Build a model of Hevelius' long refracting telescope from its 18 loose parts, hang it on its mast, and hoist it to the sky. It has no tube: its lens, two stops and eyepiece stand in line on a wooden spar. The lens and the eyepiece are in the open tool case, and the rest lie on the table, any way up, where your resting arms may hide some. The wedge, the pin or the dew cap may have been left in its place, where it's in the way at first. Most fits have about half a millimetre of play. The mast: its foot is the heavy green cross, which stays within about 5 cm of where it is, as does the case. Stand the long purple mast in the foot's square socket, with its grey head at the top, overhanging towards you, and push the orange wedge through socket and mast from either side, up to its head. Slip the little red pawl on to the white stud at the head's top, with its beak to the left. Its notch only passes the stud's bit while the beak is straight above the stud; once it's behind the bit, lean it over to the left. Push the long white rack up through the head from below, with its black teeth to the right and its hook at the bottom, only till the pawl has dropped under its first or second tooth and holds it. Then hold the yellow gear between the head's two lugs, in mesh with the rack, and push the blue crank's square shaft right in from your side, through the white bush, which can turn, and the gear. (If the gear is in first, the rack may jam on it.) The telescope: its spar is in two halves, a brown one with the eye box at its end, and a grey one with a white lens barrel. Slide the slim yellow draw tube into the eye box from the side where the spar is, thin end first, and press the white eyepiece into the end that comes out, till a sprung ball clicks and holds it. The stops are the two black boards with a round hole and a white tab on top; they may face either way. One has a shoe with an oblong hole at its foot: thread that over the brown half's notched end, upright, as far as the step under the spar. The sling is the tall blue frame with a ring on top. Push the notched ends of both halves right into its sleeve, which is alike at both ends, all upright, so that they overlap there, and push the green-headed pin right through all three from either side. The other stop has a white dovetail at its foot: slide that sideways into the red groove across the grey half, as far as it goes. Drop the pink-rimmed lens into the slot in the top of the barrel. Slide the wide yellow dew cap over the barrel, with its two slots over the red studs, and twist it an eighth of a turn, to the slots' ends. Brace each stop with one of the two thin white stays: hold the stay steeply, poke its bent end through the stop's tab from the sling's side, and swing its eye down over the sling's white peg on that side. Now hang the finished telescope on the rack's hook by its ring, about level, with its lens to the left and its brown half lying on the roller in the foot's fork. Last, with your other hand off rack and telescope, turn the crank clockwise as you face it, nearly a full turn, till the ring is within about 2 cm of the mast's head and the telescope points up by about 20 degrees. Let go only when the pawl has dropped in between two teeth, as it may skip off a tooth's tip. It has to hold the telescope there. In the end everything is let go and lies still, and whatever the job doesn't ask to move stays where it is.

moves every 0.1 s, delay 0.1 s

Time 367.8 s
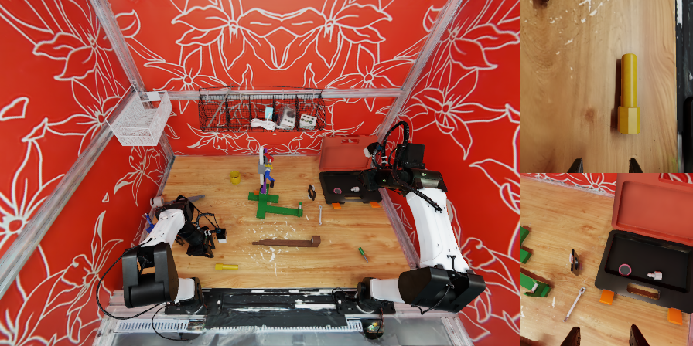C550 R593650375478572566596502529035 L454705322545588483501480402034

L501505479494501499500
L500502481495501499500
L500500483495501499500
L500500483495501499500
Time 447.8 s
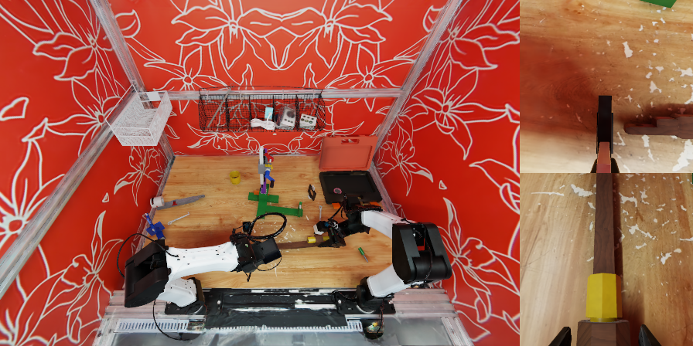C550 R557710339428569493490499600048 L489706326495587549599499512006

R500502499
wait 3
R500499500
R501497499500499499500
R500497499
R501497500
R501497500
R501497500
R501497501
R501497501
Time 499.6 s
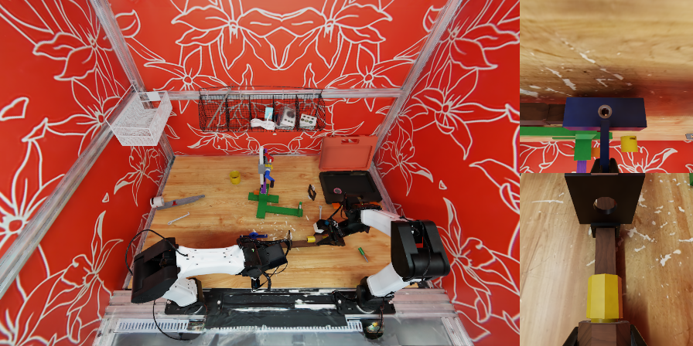C550 R556710339426567492492503600032 L493705329494578562400498493006

L507501501
L509501500500501499495
L508501501500501498495
L506501502500500497495
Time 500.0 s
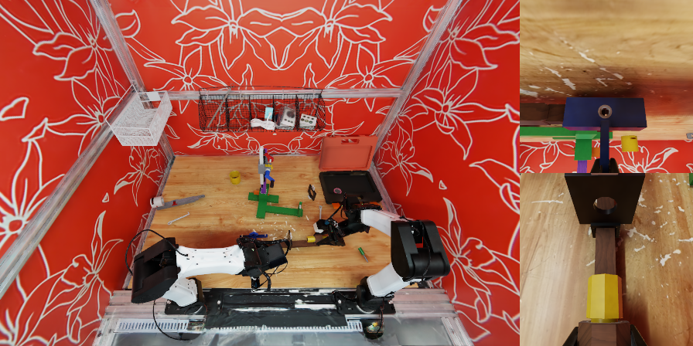C550 R556710339426567492493503600032 L494705330493578563400497493006

L505501502500500496495
L505501502500500497495
L504501501500500497495
L504501501500500497495
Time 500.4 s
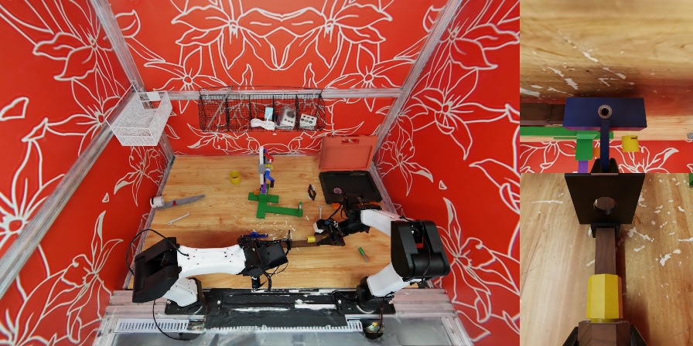C550 R556710339426567492493503600032 L494705330494578563400498493006

L504501501
L504501501
L504501501
L504501501
L504501501
L504501500
L503501500
L502501500
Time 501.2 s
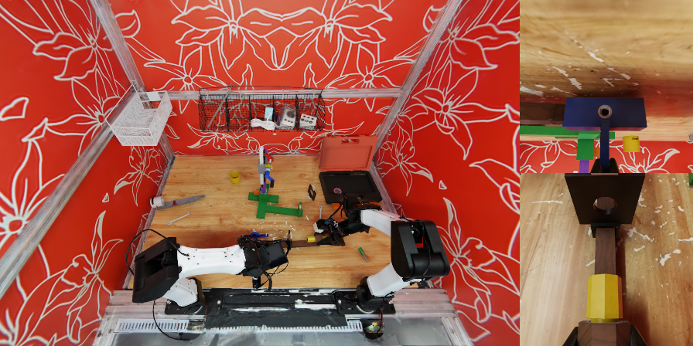C550 R556710339426567492493503600032 L495705330495578563400499493006

hold
hold
hold
hold
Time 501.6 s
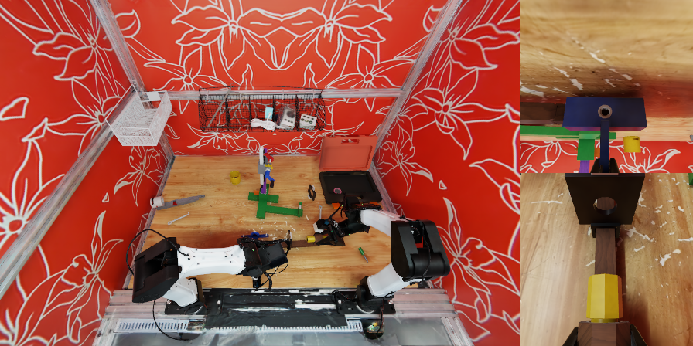C550 R556710339426567492493503600032 L495705330496578563400500493006

L502499500
L503499500
L505499500
L507499500500501500495
L508499500
L509499500
L509498500
L509497500
L509497499
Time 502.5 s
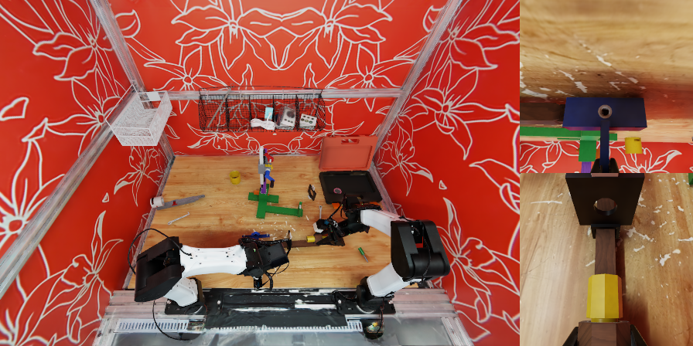C550 R556710339426567492493503600032 L496706330496578563400500494006

L509496499
L508496499
L507496499
L507495499
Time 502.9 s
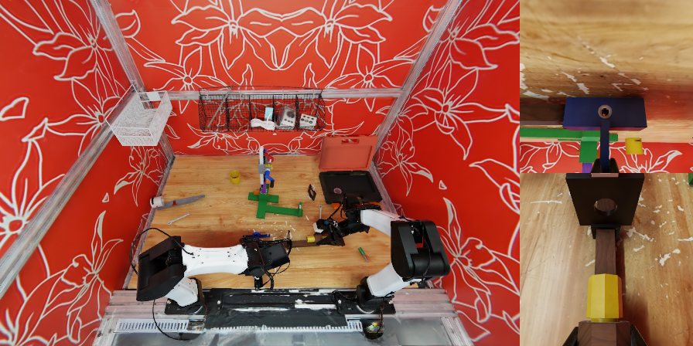C550 R556710339426567492493503600032 L496706330496578563400500493006

L507496499
L506496499
L505496499
L505496500
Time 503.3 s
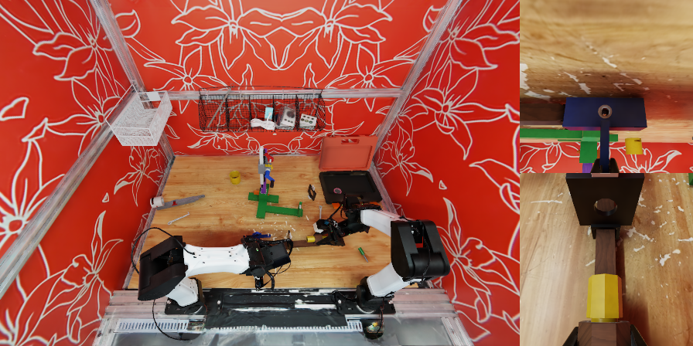C550 R556710339426567492493503600032 L497706330495578562400499493006

L505497500
L505497500
L504497500
L504497500
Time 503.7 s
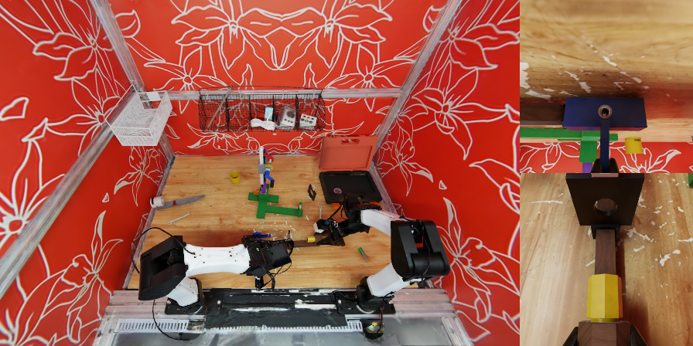C550 R556710339426567492492503600032 L497706330494578562400498493006

L504498500
L504498500
L504498500
L504498501
L504498501
L504498501
L504498501
L504498501
L507497500501501496495
R499500500 L510496500501501494495
L510496500501501494495
R499499500500500500490 L512496499502501493495
R498499499 L515495499502501491495
R498499499500500501490 L515495499502501491495
R497499499 L516495500501500491495
R497498499499500502490 L517495500501500491495
R496498499 L518495500501500491495
R496498499 L517495500501500491495
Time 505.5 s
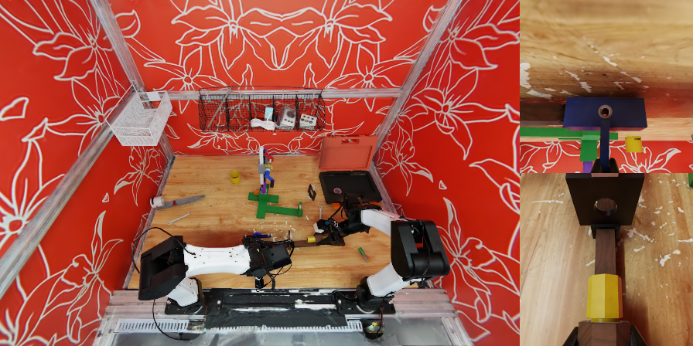C550 R556710339426567492492502600032 L497706330494577563400498493006

R496498499 L517495500501500491495
R496498499 L517495501501500491495
R496498499 L517495501501500491495
R496498499 L517495501501500491495
R496498499 L517495501501500491495
R496498499 L517495501501500491495
R496498499 L517495501501500491495
R496498499 L517495501501500491495
R496498499 L517495501501500491495
R496498499 L517495501501500491495
R496498499 L517495501501500491495
R496498499 L517495501501500491495
R497499500 L514496501500500493495
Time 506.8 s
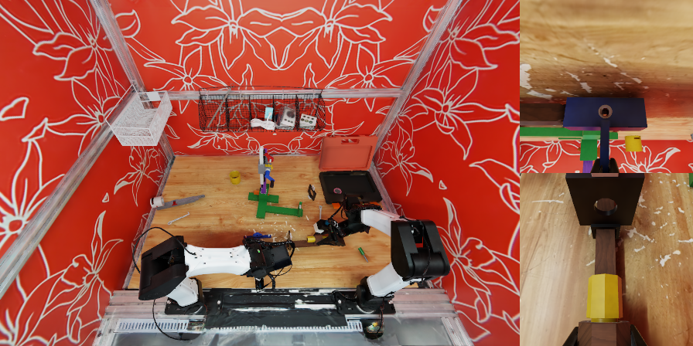C550 R557710339426567492492502600032 L497706329494577563400498493006

R498500500499501501490 L511497501500500494495
R499501500 L509498500500501495495
R501501501499501500490 L506499500500501497495
R503502502 L503500500500500498495
R503502502 L504500500
R502502502 L504500500
R502502502 L503501500
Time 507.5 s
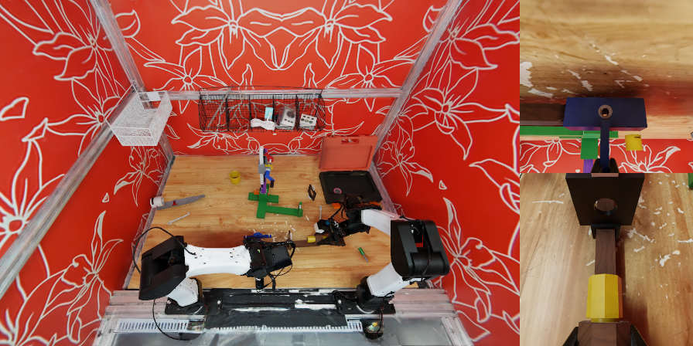C550 R557710339425566492492502600032 L497705329494577564400498493006

R502502502 L503501500
R502502502 L503502500
R502502502 L503502500
R502502502 L503501500
R502502502 L503501500
R502502502 L503501500
R502502502 L503501500
R502502502 L502501500
R502502502 L502501500
R502502502 L502501500
R502502502500502498517 L502501500500500498515
R502502502500502499517 L502501500500500499515
R502502502499502499516 L498502500500500500511
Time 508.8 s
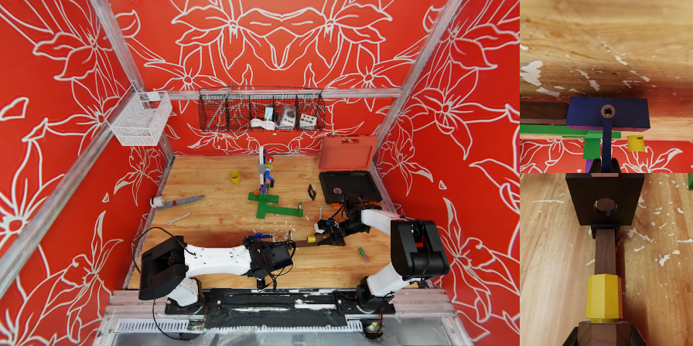C550 R557711340426567493491500600047 L503705329503578563400508495019

R500498501497502500500 L482503500500498508500
R499496502497503501500 L474506500500498512500
R499496502497503501500 L474506500500498512500
R506490503498503501500 L475498492500497512500
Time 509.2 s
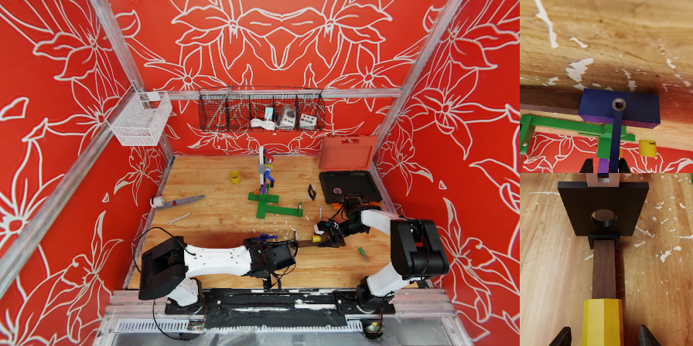C550 R557712339427568493491500600048 L505704329506577563401511496020

R512483503498502501500 L476489485499497512500
R514476503499503501500 L477479479498495511500
R515472503499503500500 L479471475497493509500
R514468503499507500500 L472459480495482508500
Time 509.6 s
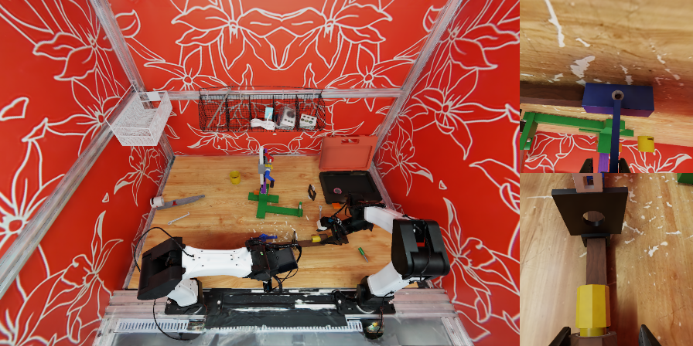C550 R561707342426567494495503600048 L506699325504578563401510495020

R515462506500510500500 L465451485492472508500
R515469509501514500500 L455451499489463508500
R513480509499515500500 L444461508486459510500
R508490504497511500500 L428476520483456512500
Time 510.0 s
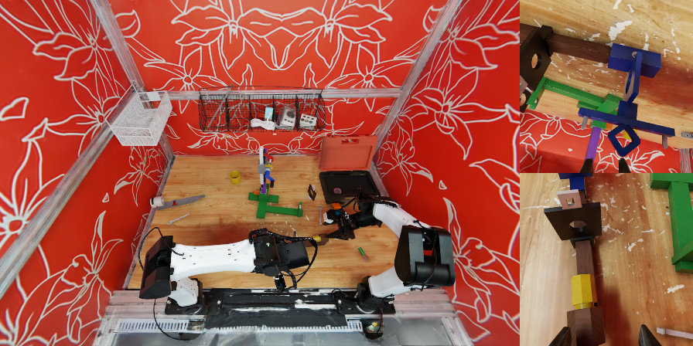C550 R565699345427568504506500600048 L507679326497581558408520467020

R504495501498507500500 L422482526482456512500
R502495501500504500500 L421491528483460510500
R502495500501503500500 L425497527483464508500
R502495500 L428505526483468506500
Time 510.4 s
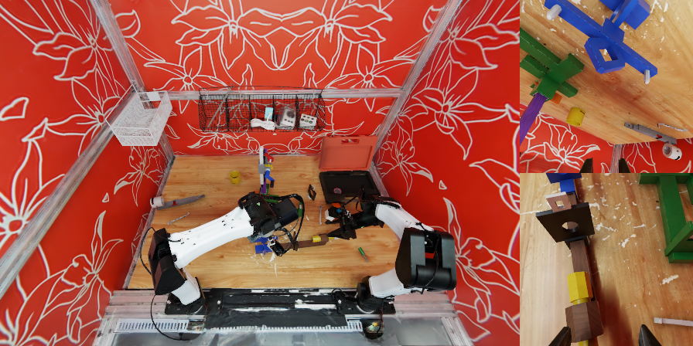C550 R566699345427568505510504599048 L489673342477587543433518428020

R502495500 L432508525484471505500
R501496500 L436513524484474503500
L439516523485477502500
L442519523485479501500
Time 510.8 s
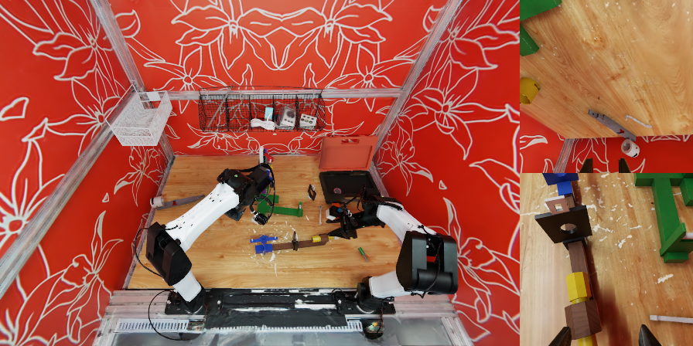C550 R567697346427568507512502599048 L469674356468591528462514409020

L445520523486481499500
L447522523487482498500
L447524523488483497500
L449527522488483497500
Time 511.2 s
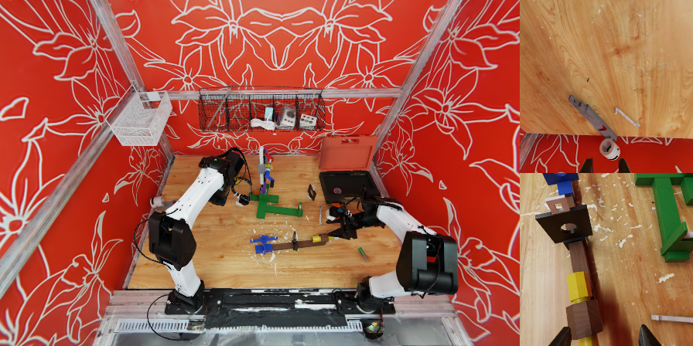C550 R567698345427568507512502599048 L450680370467593517485513402020

L450529521488483496500
L451531520488484495500
L452533518489484494500
L454534517489484494500
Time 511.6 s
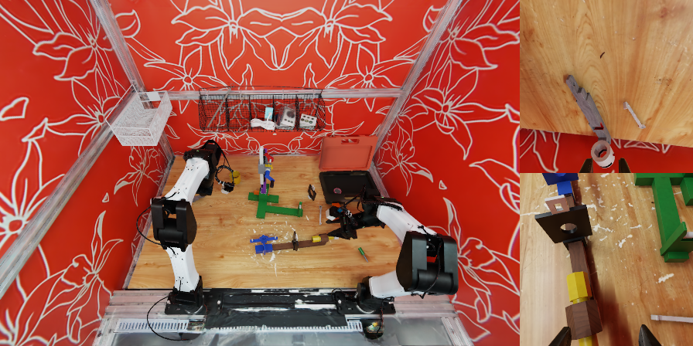C550 R567698345427568507512502599048 L432688383468594509506511401020

L457536516489485494500
L465536513489487494500
L472537509488489494500
L481535500488492495500
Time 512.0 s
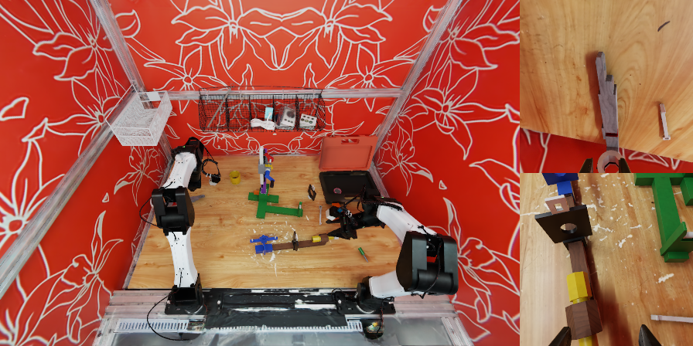C550 R567698345427568507512502599048 L418697395470595505521512403020

L488534493488494495500
L495526483488496496500
L499517481489497496500
L502511480490497496500
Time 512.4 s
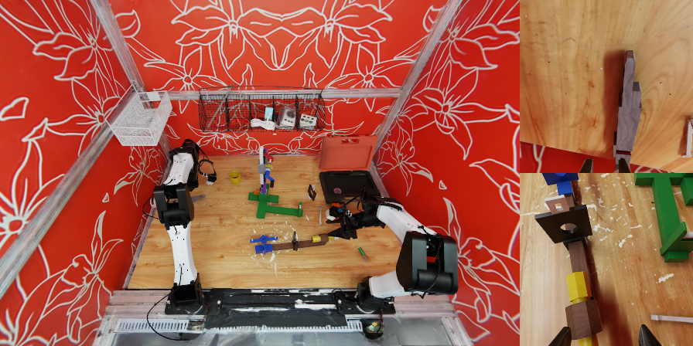C550 R567698345427568507512502599048 L414703398471596503525510404020

L502510479489498496500
L502511478489498497500
L502510478489498497500
L501510479489498497500
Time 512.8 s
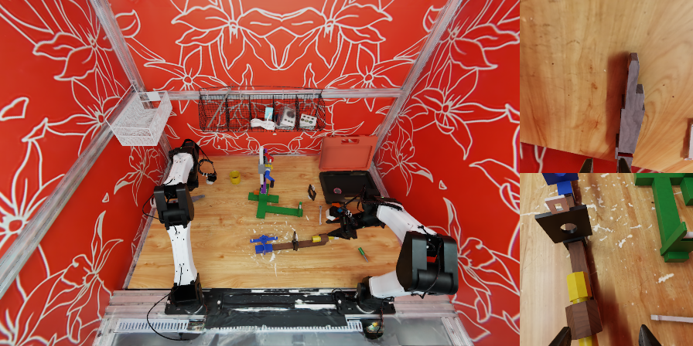C550 R567698345427568507512502599048 L415703398472596503525510404020

L501509480489498498500
L501507483491499498500
L502502488494499499500
L502498493
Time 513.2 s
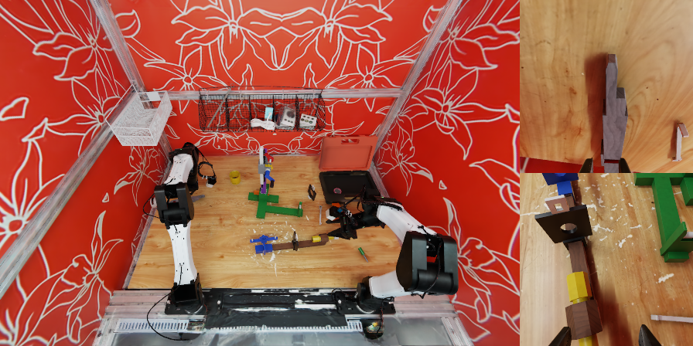C550 R567698345427568507512502599048 L415706394475597494527501404020

L501497497
L500497500
L500497501
hold
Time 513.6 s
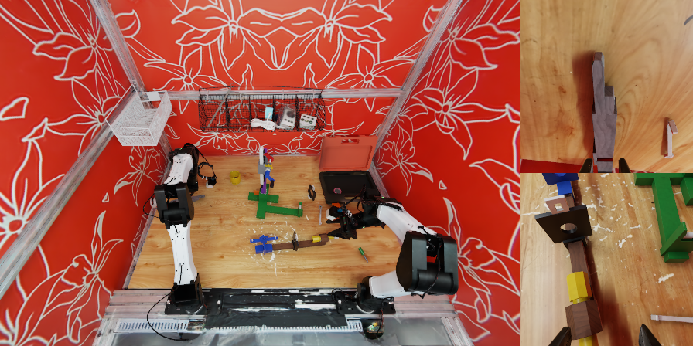C550 R567698345427568507512502599048 L415706393475596493527500404020

hold
hold
L499504501501501500518
L497509500501501500518
L496514499501501501510
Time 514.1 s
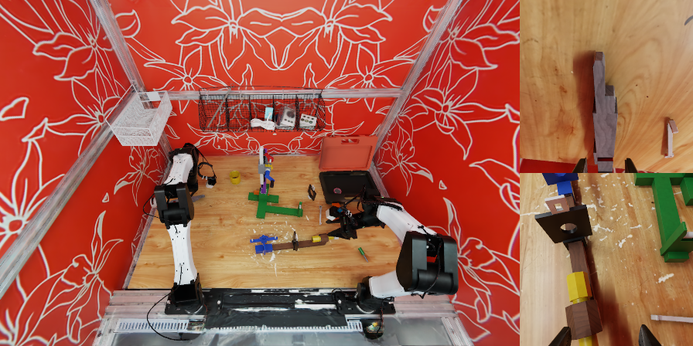C550 R567698345427568507512502599048 L415707393475596493527500404037

L494517499
L493516501
L492513503504501501500
L493509503504501501500
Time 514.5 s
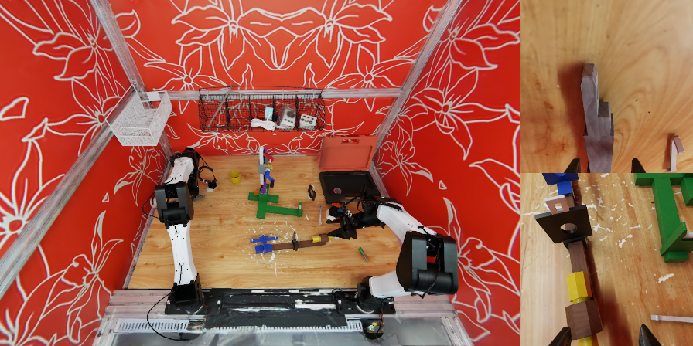C550 R567698345427568507512502599048 L414713391475596491528499404037

L494507503503502501500
L495503504504502501500
L495504503503502501500
L496504501
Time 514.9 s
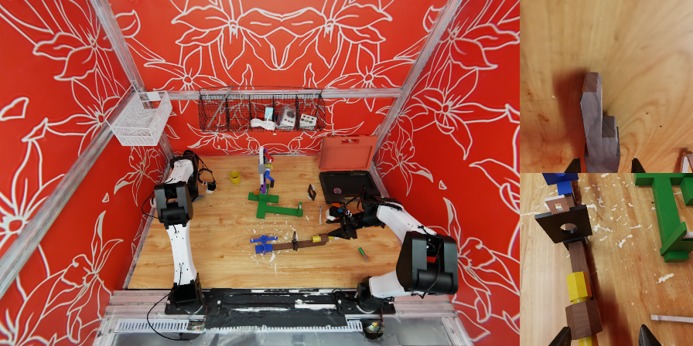C550 R567698345427568507512502599048 L413716392475596492528500404037

L495503501
L495505500
L495505500
L496502500
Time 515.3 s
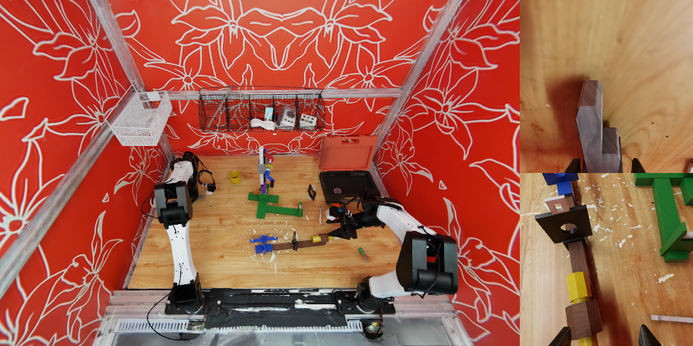C550 R567698345427568507512502599048 L412718392475597493528500404037

L497500501
L498500500
L498500499
L498499499
